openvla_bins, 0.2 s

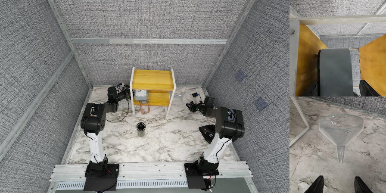R 373 61 1007, -39 -22 90, 89 -33 31, 45. L -75 -50 922, 84 -41 36, 2 -63 -77, 59. Camera 882, 1 -65 -76

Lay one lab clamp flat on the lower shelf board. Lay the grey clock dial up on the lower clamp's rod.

128 128 130 128 129 128 125 127 127 128 127 128 128 165
